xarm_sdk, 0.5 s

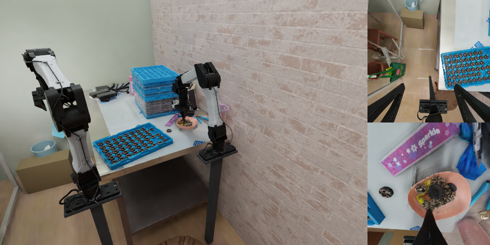R 343 -290 67, -2 0 -100, 16 -99 0, 0. L 275 355 313, 47 0 -88, 2 -100 1, 95. Camera -662 256 652, 77 -42 -48, -48 -88 0
right.set_servo_cartesian([343.0, -290.2, 66.7, 180.0, 1.3, 9.2])
right.set_gripper_position(0)
left.set_servo_cartesian([275.3, 355.2, 312.8, 179.3, -28.0, 1.7])
left.set_gripper_position(850)

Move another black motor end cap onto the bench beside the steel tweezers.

right.set_servo_cartesian([354.5, -293.0, 68.1, 177.0, 2.5, -16.6])
right.set_gripper_position(117)
left.set_servo_cartesian([275.2, 355.2, 312.8, 179.2, -28.0, 1.7])
